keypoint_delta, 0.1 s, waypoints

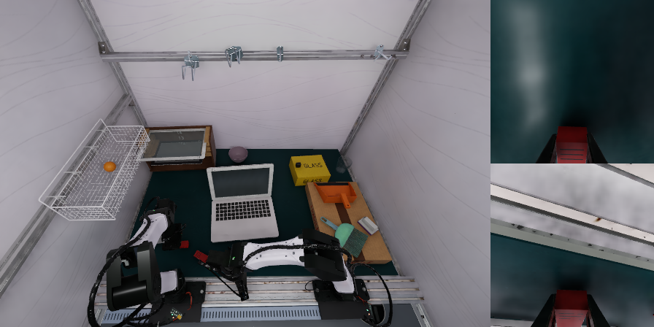R -37 870 231, -7 96 27, -96 1 -29, 26. L -297 869 307, 0 100 -2, -7 2 100, 27. Camera 890, 0 75 66, 100 0 0

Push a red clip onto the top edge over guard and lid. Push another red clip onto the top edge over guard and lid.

R507465506470498496518496516 L504459505492498484485501537
